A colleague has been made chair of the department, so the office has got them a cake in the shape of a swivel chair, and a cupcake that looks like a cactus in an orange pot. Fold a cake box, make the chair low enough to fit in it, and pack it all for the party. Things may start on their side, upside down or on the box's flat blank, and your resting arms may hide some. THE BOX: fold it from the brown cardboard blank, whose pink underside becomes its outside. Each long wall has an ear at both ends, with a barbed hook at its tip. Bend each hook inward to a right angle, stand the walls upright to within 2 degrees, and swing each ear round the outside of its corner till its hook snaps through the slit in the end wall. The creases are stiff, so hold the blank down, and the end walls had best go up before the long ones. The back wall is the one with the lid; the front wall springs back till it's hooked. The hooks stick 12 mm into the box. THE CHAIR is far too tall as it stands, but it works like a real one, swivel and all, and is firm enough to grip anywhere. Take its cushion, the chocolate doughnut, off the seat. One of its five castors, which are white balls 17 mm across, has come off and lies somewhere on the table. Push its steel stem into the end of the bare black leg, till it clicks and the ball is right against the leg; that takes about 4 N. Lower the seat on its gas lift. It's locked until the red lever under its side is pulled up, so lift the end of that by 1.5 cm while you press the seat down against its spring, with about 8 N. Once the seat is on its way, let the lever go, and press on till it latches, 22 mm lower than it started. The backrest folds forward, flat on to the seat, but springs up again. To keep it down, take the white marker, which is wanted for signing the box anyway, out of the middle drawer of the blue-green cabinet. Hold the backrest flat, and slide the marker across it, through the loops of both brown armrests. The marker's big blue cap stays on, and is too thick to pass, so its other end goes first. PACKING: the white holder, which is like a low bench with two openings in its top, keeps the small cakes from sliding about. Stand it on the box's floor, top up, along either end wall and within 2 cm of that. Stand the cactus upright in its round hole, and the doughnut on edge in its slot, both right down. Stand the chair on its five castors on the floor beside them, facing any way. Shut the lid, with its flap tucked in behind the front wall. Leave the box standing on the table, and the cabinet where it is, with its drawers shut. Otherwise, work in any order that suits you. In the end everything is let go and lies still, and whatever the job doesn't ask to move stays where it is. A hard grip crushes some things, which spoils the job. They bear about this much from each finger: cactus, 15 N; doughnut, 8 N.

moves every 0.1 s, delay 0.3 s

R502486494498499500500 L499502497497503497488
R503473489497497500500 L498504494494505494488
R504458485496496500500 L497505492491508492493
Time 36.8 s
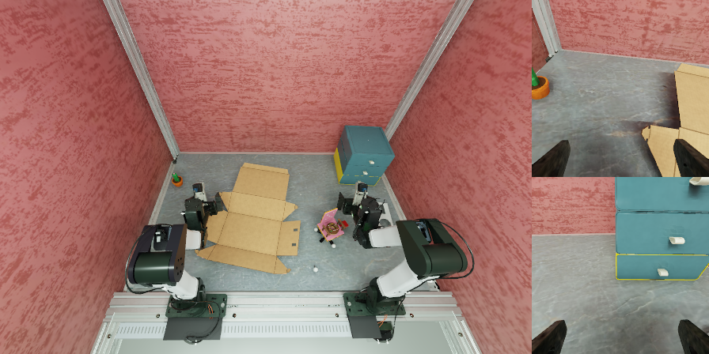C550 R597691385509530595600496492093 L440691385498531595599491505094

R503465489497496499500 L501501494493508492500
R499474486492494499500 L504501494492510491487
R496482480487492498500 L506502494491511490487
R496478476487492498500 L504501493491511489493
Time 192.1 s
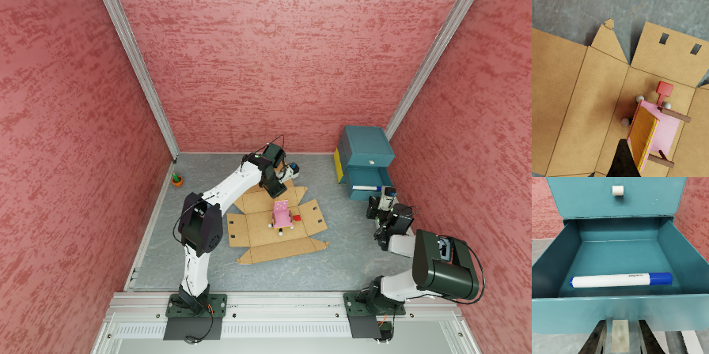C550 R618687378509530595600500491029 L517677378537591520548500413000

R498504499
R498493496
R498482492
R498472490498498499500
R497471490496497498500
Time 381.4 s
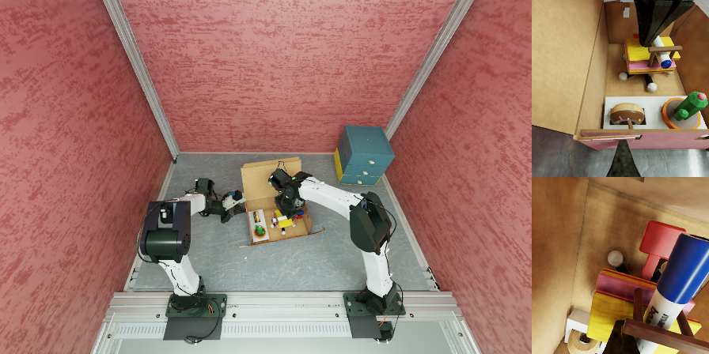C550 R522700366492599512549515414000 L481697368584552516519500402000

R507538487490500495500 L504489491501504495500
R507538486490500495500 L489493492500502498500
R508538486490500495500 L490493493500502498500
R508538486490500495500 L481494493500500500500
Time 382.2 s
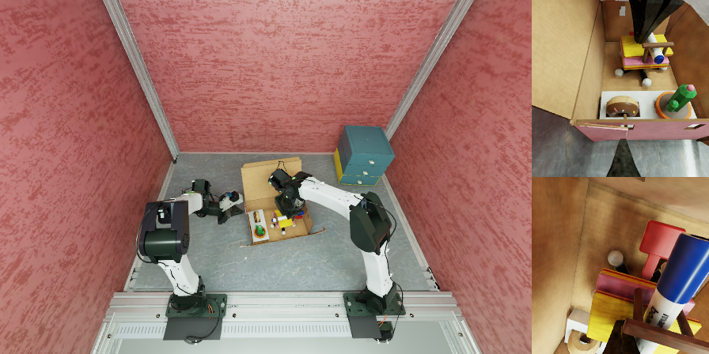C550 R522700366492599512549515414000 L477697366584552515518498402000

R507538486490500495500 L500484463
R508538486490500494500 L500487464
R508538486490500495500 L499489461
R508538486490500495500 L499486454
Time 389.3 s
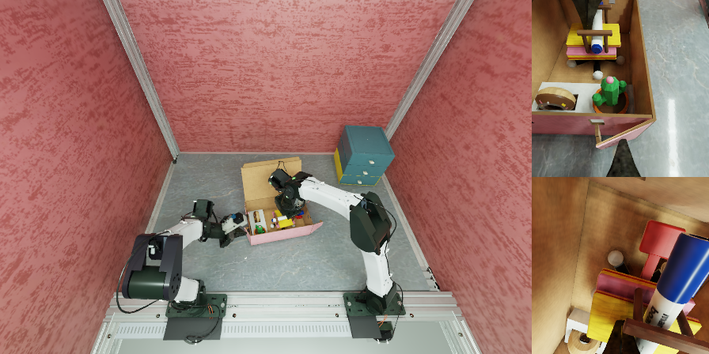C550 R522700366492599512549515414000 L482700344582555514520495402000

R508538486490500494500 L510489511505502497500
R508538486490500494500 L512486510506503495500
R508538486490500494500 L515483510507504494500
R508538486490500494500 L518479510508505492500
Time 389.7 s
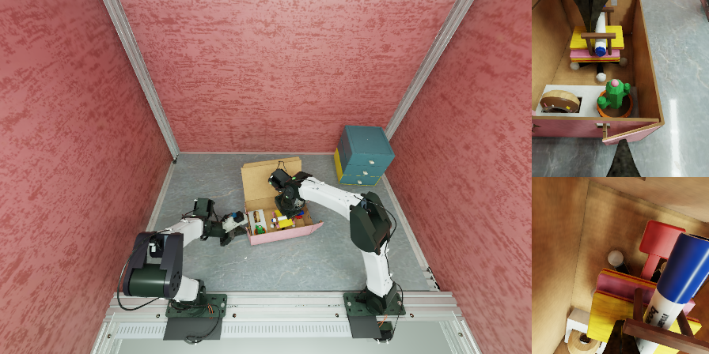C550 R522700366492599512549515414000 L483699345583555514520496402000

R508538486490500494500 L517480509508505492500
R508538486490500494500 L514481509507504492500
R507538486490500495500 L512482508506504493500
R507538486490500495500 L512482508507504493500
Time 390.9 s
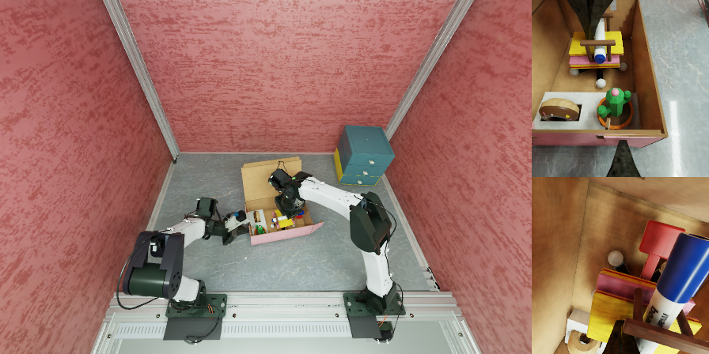C550 R522700366492599513549515414000 L485699346583554514519496402000

R502515496496500498500 L488491494503503501500
R501509498497500499500 L491487494503505501500
R500504500498500499500 L493485496504505501500
R499495502499500500500 L498482497505506501500
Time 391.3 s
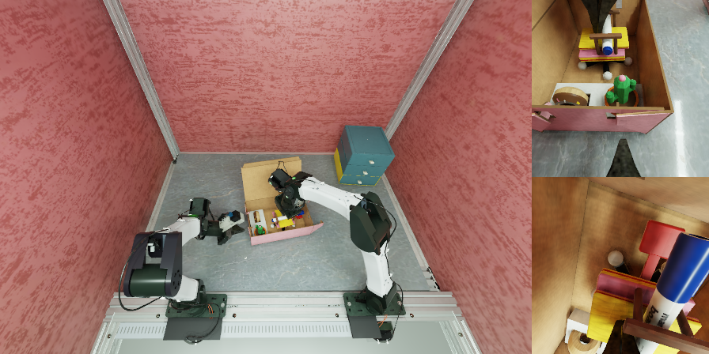C550 R522700366492599513549515414000 L480698346583553517521499402000

R499488503500500500500 L500482496505506502500
R499478504 L500481496505506502500
R499469504 L500482497505506502500
R506464504500497501500 L500484497505506503500
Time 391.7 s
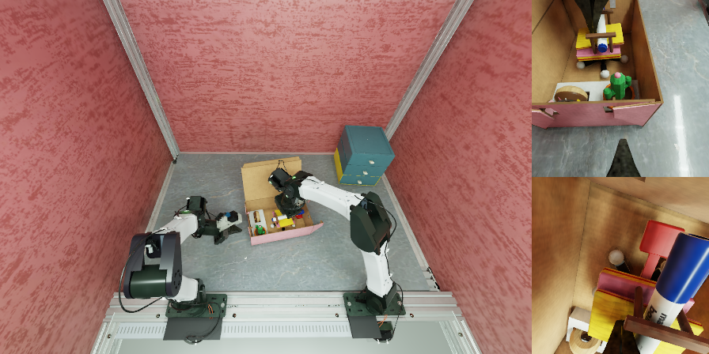C550 R522699366492599513549515414000 L478696345582555514516502401000

R515465503498494500500 L500485497505506504500
R530472501497488501500 L500485497505506505500
R537471502498483503500 L501486498505507506500
R534473499499481505500 L502488497504506505500
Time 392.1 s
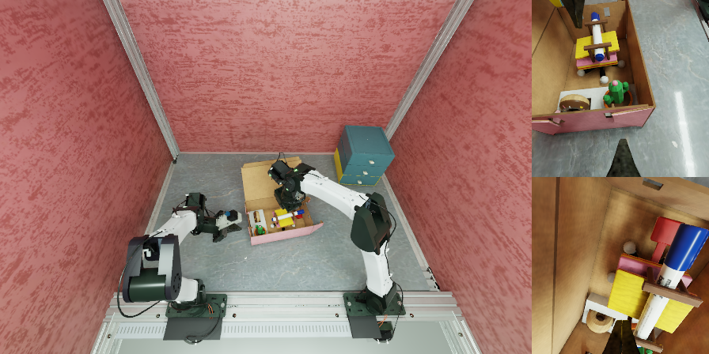C550 R522690368491599514550517415000 L478692345582555513511507401000

R534475499500478507500 L502490497504506506500
R533480499501476508500 L502490497505506507500
R526486499501478508500 L502490498505506506500
R522488500502480508500 L502490499505506507500
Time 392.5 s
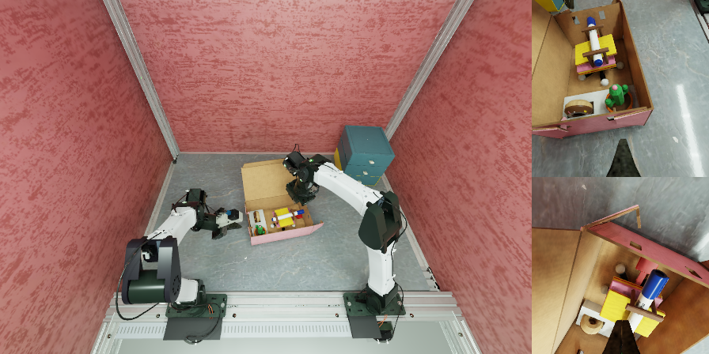C550 R534684371490599511558515420000 L478689345581558511505511401000

R517488501503481508500 L502491499505506508500
R516488501503481508500 L503490500506507509500
R516487503504481509500 L503490500507508510500
R514487504505481509500 L503490501508508511500
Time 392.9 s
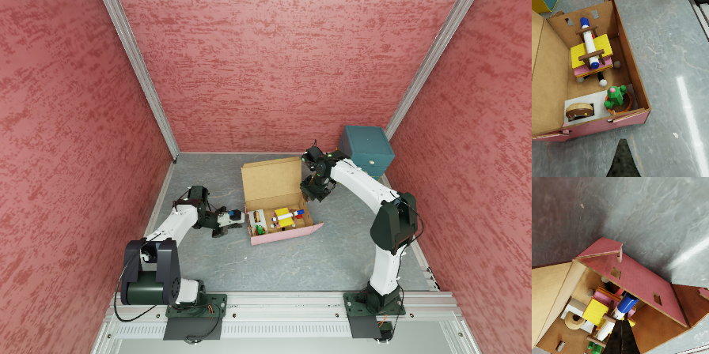C550 R546682372485599507570515431000 L479687345578562509499515401000

R510488502506481509500 L503491500508508512500
R504488501506480509500 L503491501508508512500
R502488502507480510500 L503491501508508513500
R502488504508479511500 L503492502508508513500
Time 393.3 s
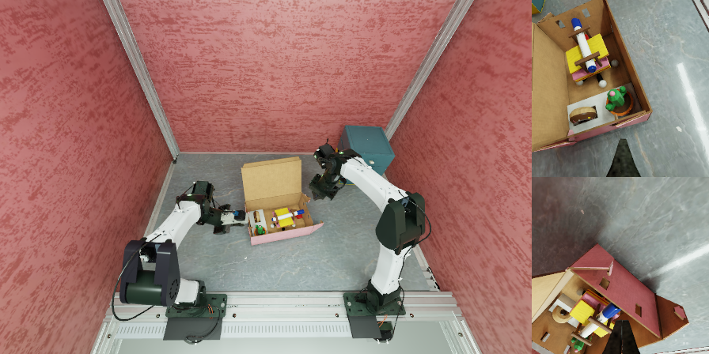C550 R554682373481598505579519442000 L481685346573568507489521403000

R502488505509479511500 L504493502508508513500
R500488505511477512500 L503494503507507512500
R497487506513475513500 L503494504507506512500
R495487507514473513500 L504495505507506512500
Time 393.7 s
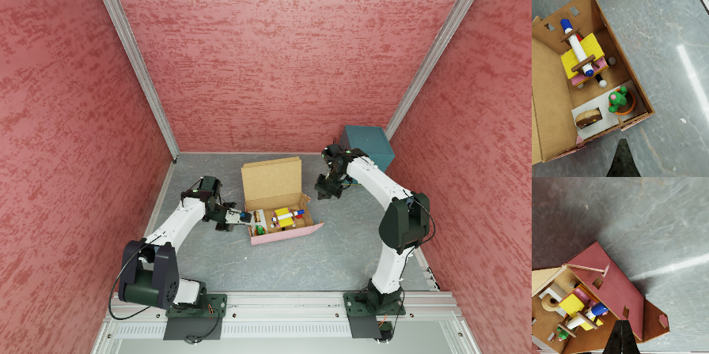C550 R557682374475597503587524457000 L483684346565576506478526406000

R494486508515472514500 L506496505507507512500
R493487509516472514500 L510497508507507513500
R492488508516471514500 L513498511508508514500
R491489509517472514500 L516498514508507514500
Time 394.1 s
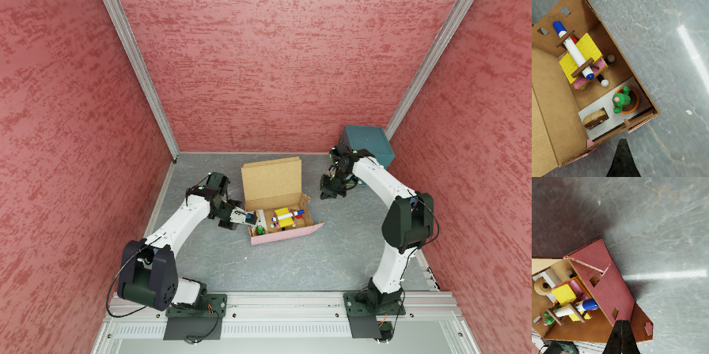C550 R560682375467595503592532478000 L485682347558581507468531410000

R490490510518472514500 L517498516507506513500
R489491510518473514500 L517499517507505513500
R488492510518474514500 L517499517507505512500
R487493511519475514500 L518499516507504512500
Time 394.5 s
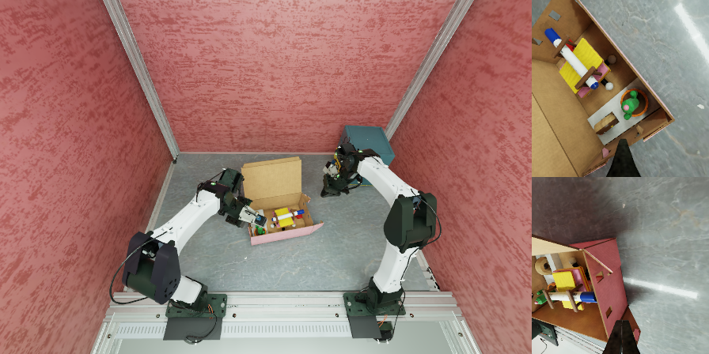C550 R561681377459591505591541505000 L491681350549587508455533417000

R487495511519475513500 L518499517507504511500
R487495512519476513500 L518499517507504511500
R486495513520476514500 L518499517506504511500
R486497512520476514500 L518499517506504511500
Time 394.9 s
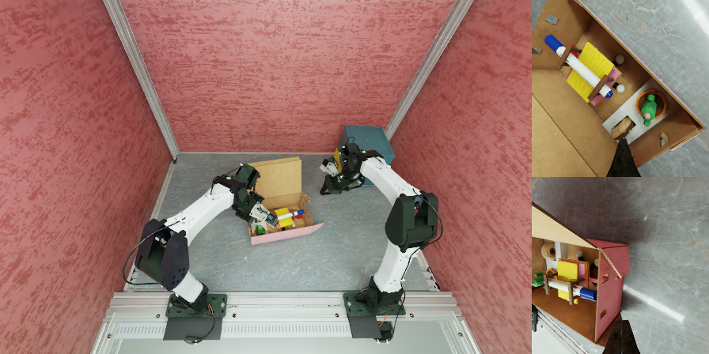C550 R560681379450587507583545531000 L498681354540591510445533423000

R486499511519477513500 L518499517506504511500
R486498512519478513500 L517501515506504510500
R485497512519479513500 L516502514506504510500
R486497511518481512500 L514504513505503509500
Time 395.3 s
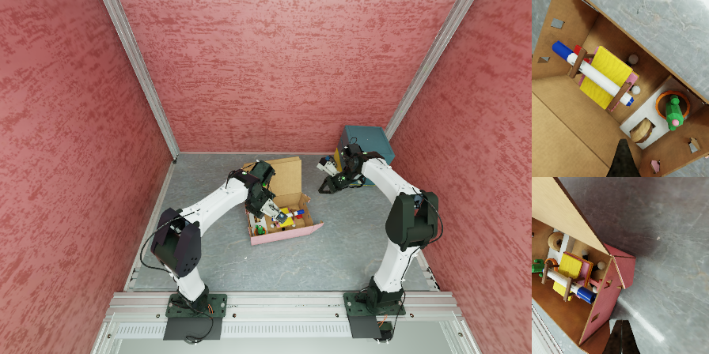C550 R559681381443582509571544555000 L506681359532594514438532428000

R486497509516483512500 L514504513505503508500
R487497509515485511500 L513505513504502507500
R487498508514486511500 L513506512503502506500
R488498508514487511500 L513507512503502505500
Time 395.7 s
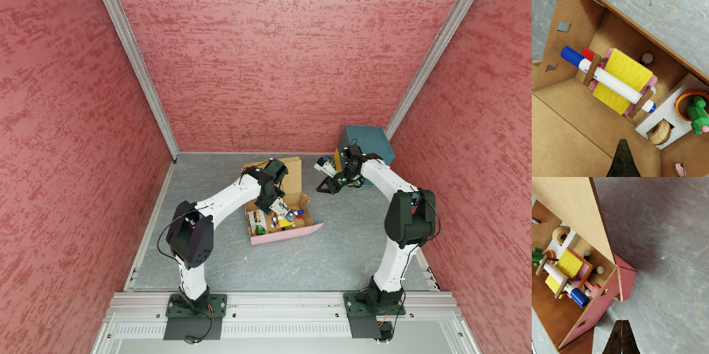C550 R557682384437577510557538573000 L512682363526595517432531433000

R488499508514487511500 L513508511503502505500
R487499508514488511500 L512508511503502504500
R487498508514488511500 L512508510503502504500
R485500509516487511500 L509510508502501503500
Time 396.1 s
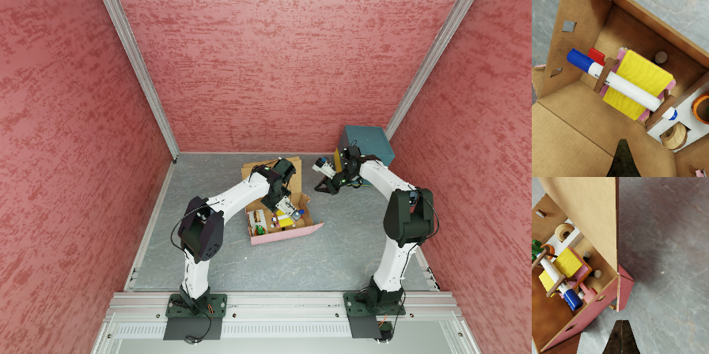C550 R556683386433573511546531583000 L517685367522596519430529435000

R483501510519485511500 L507513507502501502500
R483505511520484512500 L504510505
R482507511521483512500 L503506504
R483510511518486511500 L501505502
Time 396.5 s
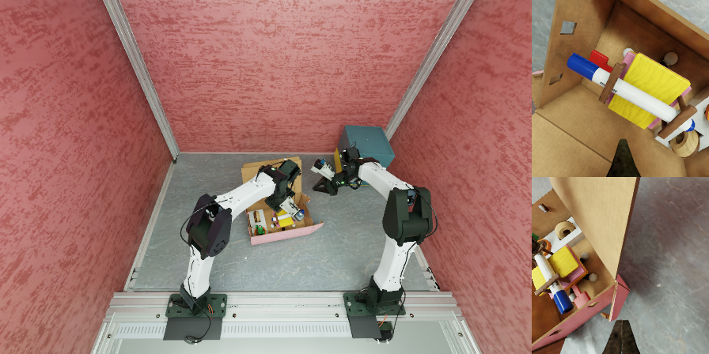C550 R554685387429569512537522591000 L520688369520596519428527436000

R485510509515488510500 L500506501
R487508507512491509500 L500506501
R487506505510492509500 L499506500
R488504504508493509500 L499506500
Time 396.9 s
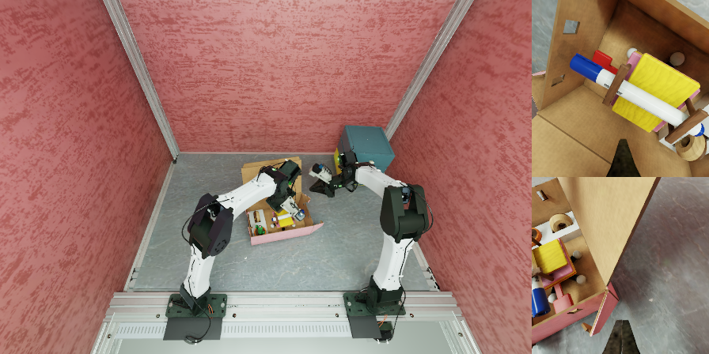C550 R552691390425564513525509596000 L521689370521596520428529437000

R488500503506494509500 L499506500
R488500501505495508500 L500505500
R487500499503496508500 L500505500
R487502498502496507500 L500505500
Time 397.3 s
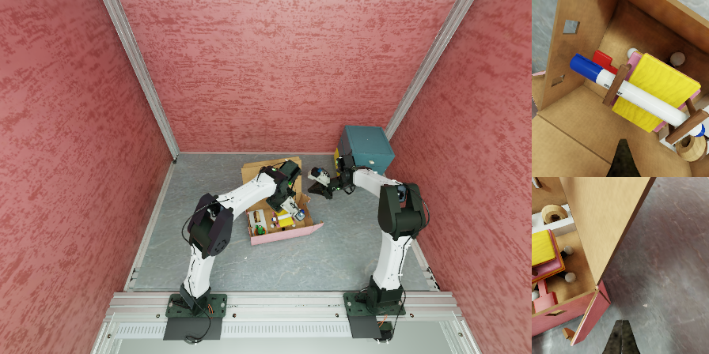C550 R551695392423562515520502598000 L521689370521596520428529437000

R486502498502496507500 L500505500
R487500498501496507500 L500505500
R489499498501497507500 L500504500
R490496498501497507500 L500503500
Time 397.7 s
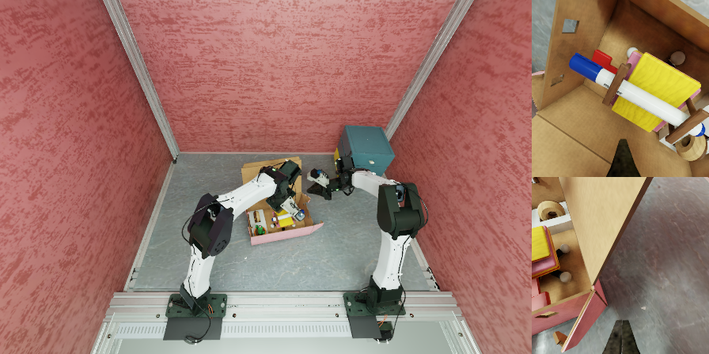C550 R550697392423561516519499598000 L521689370520596520428529437000

R490496498500497507500
R490495497500497507500
R490495497500497507500
R490495498500497507500
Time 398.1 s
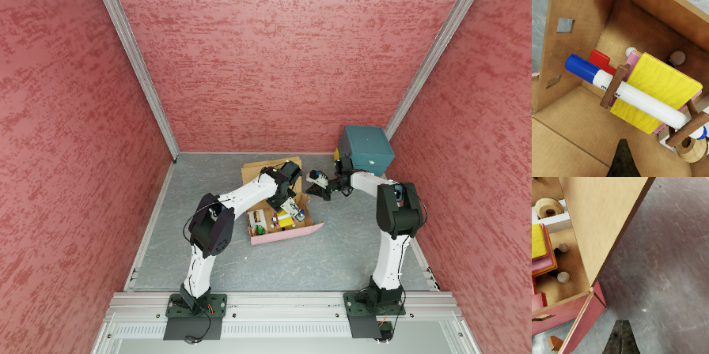C550 R550698393422561516519498598000 L521690370519596520427528437000

R490495497500497507500
R490495497500497507500
R490495497500497507500
R490495497499497507500
R490495497499497507500
R490495497499497507500
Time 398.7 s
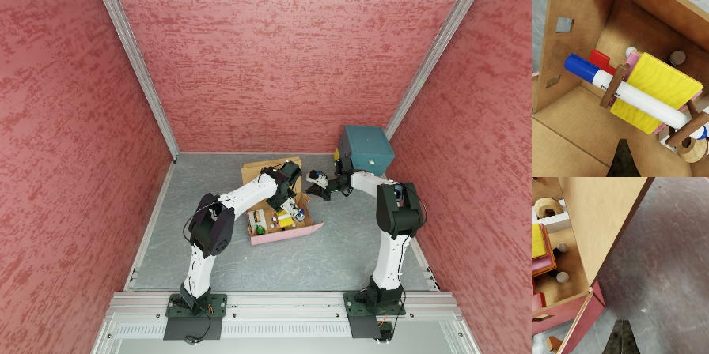C550 R550698393422561516519498598000 L521690370519596520427528437000

R490495497499497507500
R490495497499497507500
R490495497499497507500
R491495497500497506500
R493495498500498505500
R496495499500499503500
R498497500
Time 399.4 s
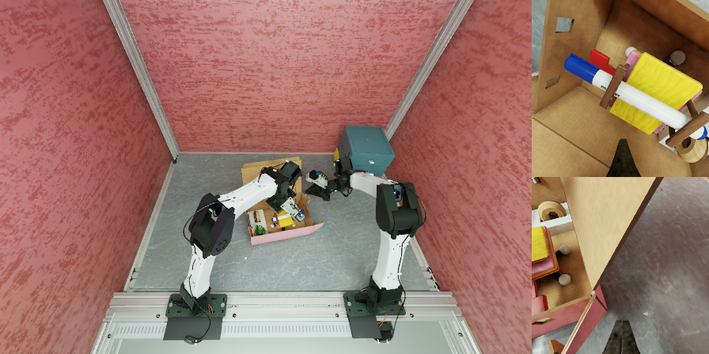C550 R549698392421560515518499598000 L521690370519596520427528437000

R499498500
R499498500
R499498500
R499498500
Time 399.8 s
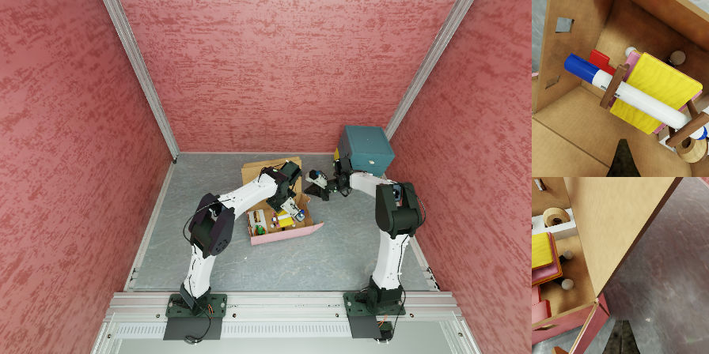C550 R548697392419557514517499599000 L521690370519596520427528437000

R499498500
R499498500 L498508500
L496515501500499500500
L496519501
L498517504
L500514506
L501515507
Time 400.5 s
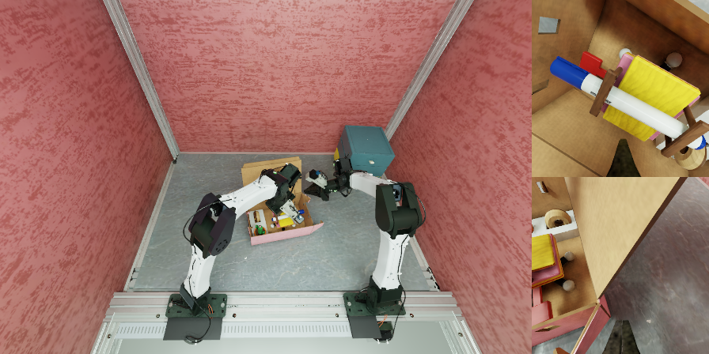C550 R547697392419557514516500599000 L520694369518597519427526437000

L499513504501499500500
L498511502499499501500
L495511500498499502500
L493514498497499503500
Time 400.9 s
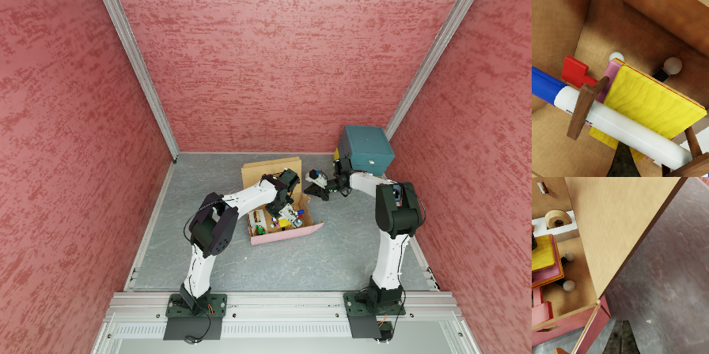C550 R547697392419556514516500599000 L520699368518597519427526437000

L492518497496499504500
L490521495495499505500
R502500492 L488524493494499506500
R505500484 L487527491493499507500
R506500478 L485530489492499508500
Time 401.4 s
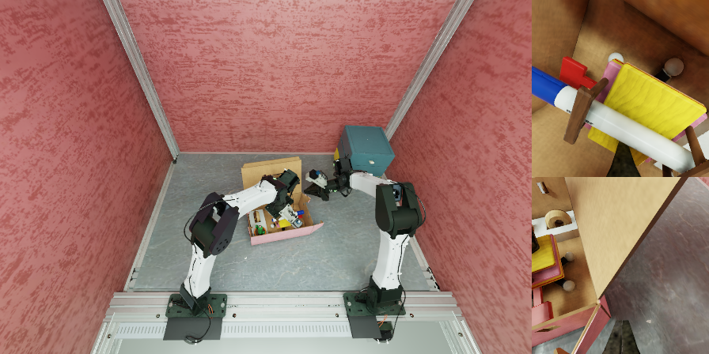C550 R547697392419556514516500599000 L520700368518597519427526437000

R506494476 L484533488491499509500
R505486481505500501500 L482537486490499510500
R505485481505500501500 L481540484489499511500
R502489484504500501500 L479543483488499511500
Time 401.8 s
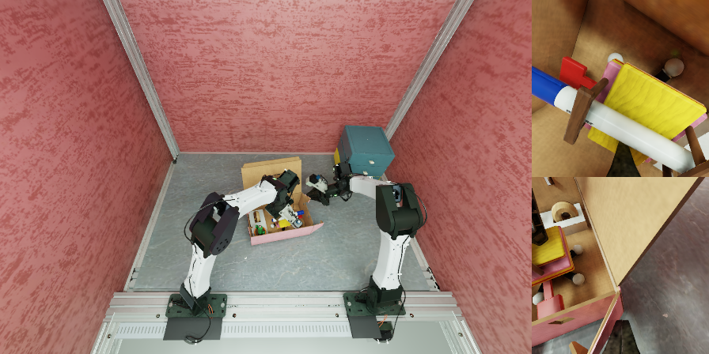C550 R548700388419557511516504599000 L520700368518597519427526437000

R500492487 L477547480486499513500
R499493491 L478547480486499513500
R498493492 L478546480486499512500
R497493491 L478546481487499512500
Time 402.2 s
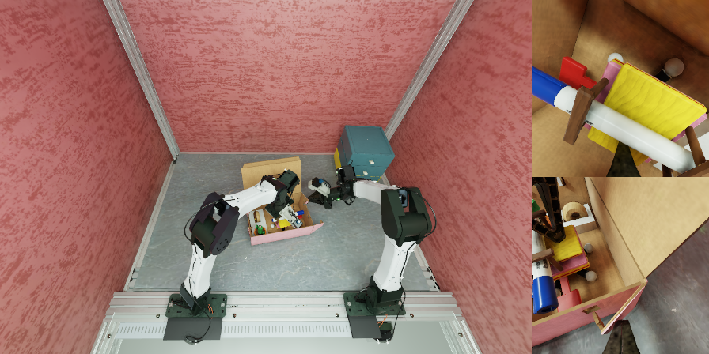C550 R549699383419557513517501599000 L520700368518597519427526437000

R496492490 L478546481487499512500
R495492490 L478546480487499512500
R493493490 L478546481487499512500
R490491489500497501500 L478546481487499512500
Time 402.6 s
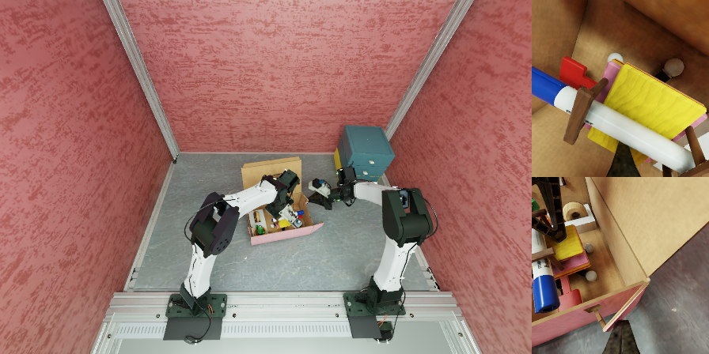C550 R549699382419556515518500598000 L520700368518597519427526437000

R488490487500496502500 L477546481487499512500
R486489486500496503500 L478546480487499512500
R486488486499495504500 L478546480487499512500
R485487485499495505500 L478546480487499512500
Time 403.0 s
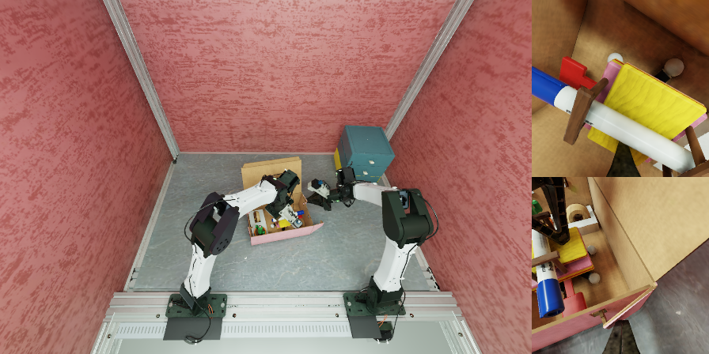C550 R548699381418556514517500599000 L520700368518597519427526437000

R485487485500495505500 L478546481487499512500
R483486484499494505500 L478546481487499512500
R481485482500493506500 L478546481487499512500
R478484481499492507500 L478546481487499512500
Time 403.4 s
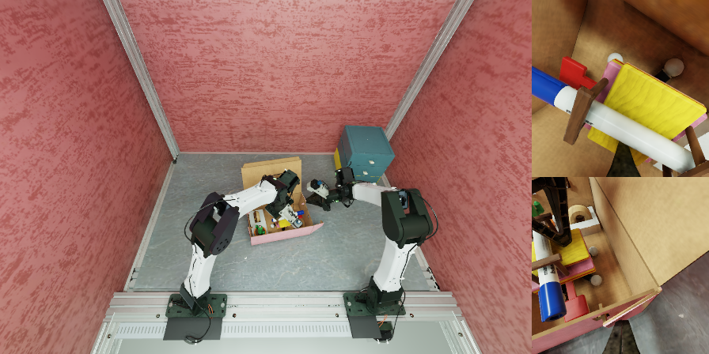C550 R547699381418556514517500599000 L520700368518597519427526437000

R477483480499492507500 L478546481487499512500
R482484482499493507500 L478546481487499512500
R482484483499493507500 L478546481487499512500
R482484482499493507500 L478546481487499512500
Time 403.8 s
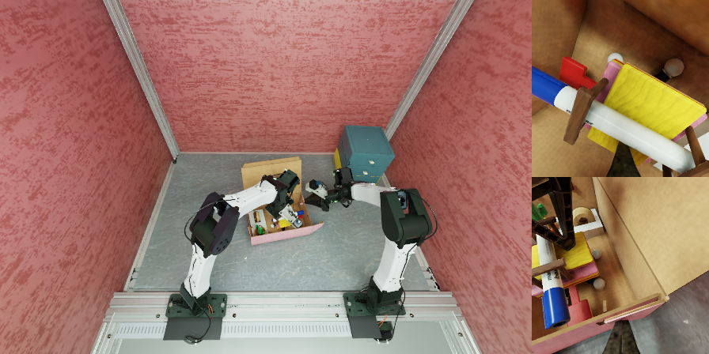C550 R546698380418555512515501599000 L520700368518597519427526437000

R483484483499493507500 L478546481487499512500
R482484482499493507500 L478546480487499512500
R482484483499493507500 L478546481487499512500
R482484483500493507500 L478546481487499512500
R482484483500493507500 L477546481487499512500
R495486489500495505500 L478546480487499512500
R508489496500498503500 L478546480487499512500
R518490501501499501500 L478546480487499512500
R528492507502501499500 L478546481487499512500
R532484495502502498500 L478546481487499512500
R531478479501502497500 L478546480487499512500
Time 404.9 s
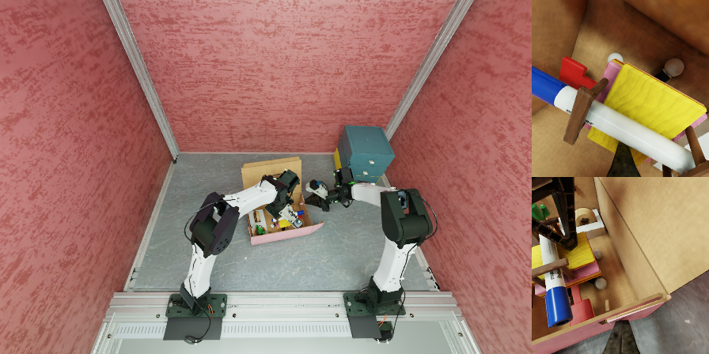C550 R546698379417555511515502599000 L520700368518597519427526437000

R523473462 L478546481487499512500
R517468454 L477546481487499512500
R514472456 L478546481487499512500
R512483453 L478546480487499512500
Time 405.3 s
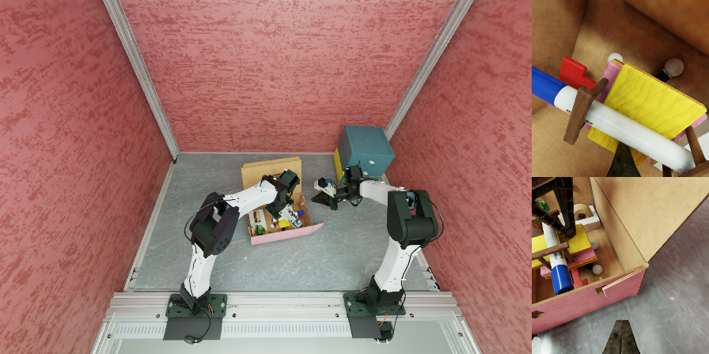C550 R555694379418556514518501598000 L520700368518597519427526437000

R511490450 L478546480487499512500
R509494449 L478546481487499512500
R507494450 L478546481487499512500
R506496451 L478546480487499512500
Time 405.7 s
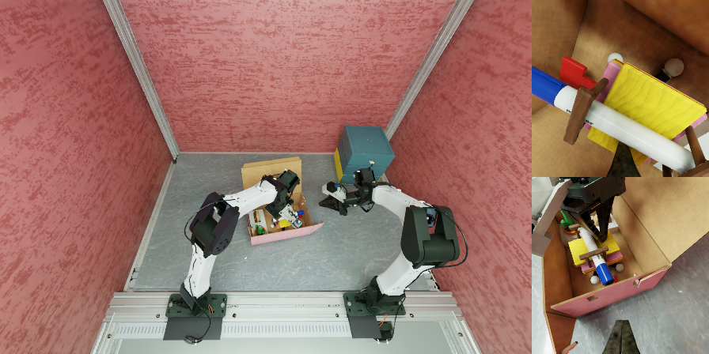C550 R558686367419556515517498599000 L520700368518597519427526437000

R506499450 L478546480487499512500
R503505453499499501500 L478546481487499512500
R500510457 L478546481487499512500
R499510470 L477546481487499512500
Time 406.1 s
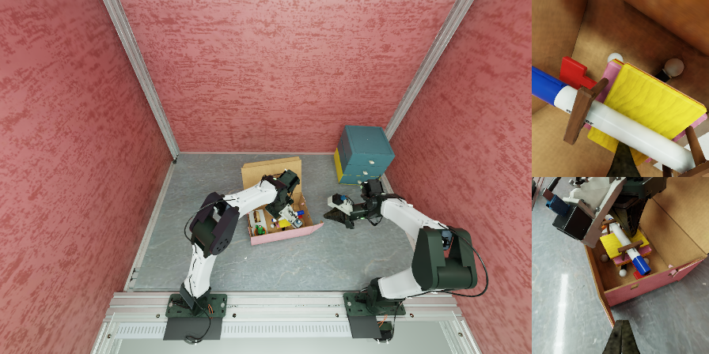C550 R560685352419556515517499599000 L520700368518597519427526437000

R496513487 L478546481487499512500
R495514501 L478546480487499512500
R493517505 L478546480487499512500
R494518506 L478547480487499512500
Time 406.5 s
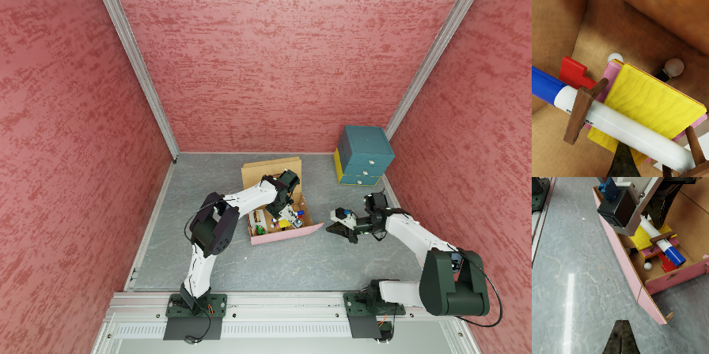C550 R560687341418556514517500599000 L520700368518597519427526437000

R495515506 L478546481487499512500
R497511506 L478546481487499512500
R497510505 L478546481487499512500
R498510503 L478546481487499512500
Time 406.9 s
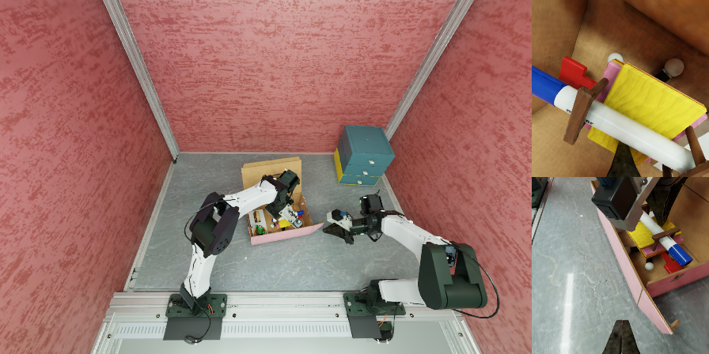C550 R558691342418556513516500599000 L520700368518597519427526437000

R498511502 L478546481487499512500
R498512502 L478546481487499512500
R499510501 L478546480487499512500
R500508499 L478546480487499512500
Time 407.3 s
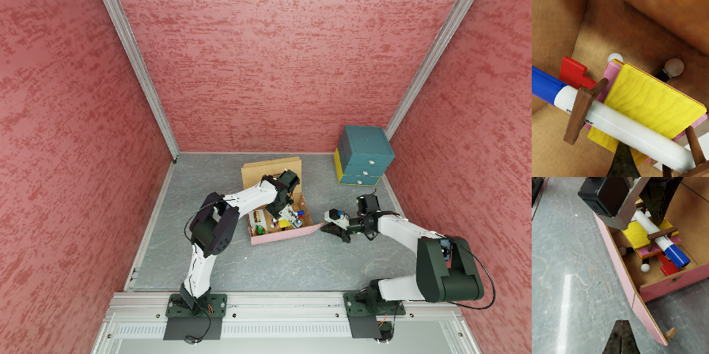C550 R557694344418555514516499599000 L520700368518597519427526437000

R501505498 L478546480487499512500
R502505497 L478546481487499512500
R502505496 L478546481487499512500
R502505496 L478546481487499512500
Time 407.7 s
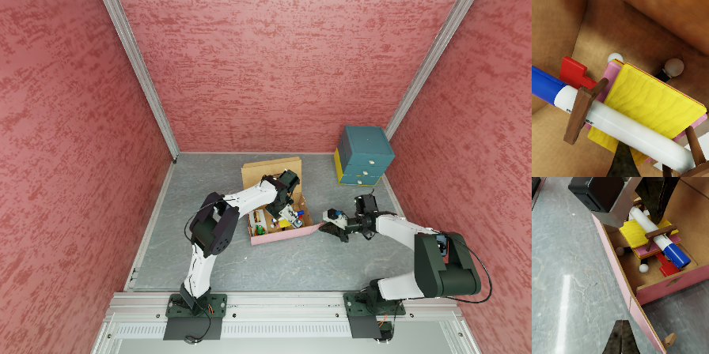C550 R556695346417555514516499599000 L520700368518597519427526437000

R502505496 L478546481487499512500
R502505496 L478546480487499512500
R502505496 L478546481487499512500
R502505496 L478546480487499512500
R502505497 L478546481487499512500
R502503498 L477546481487499512500
R502501500 L477546481487499512500
L478546480487499512500
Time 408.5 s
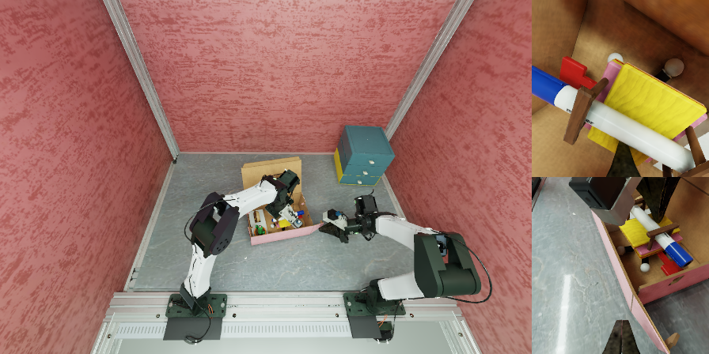C550 R556696345417555513516500599000 L520700368518597519427526437000

L478546480487499512500
L478546480487499512500
L478546481487499512500
R499500509 L478546481487499512500
R497500517 L477546481487499512500
R495499525 L478546481487499512500
R494498531 L478546480487499512500
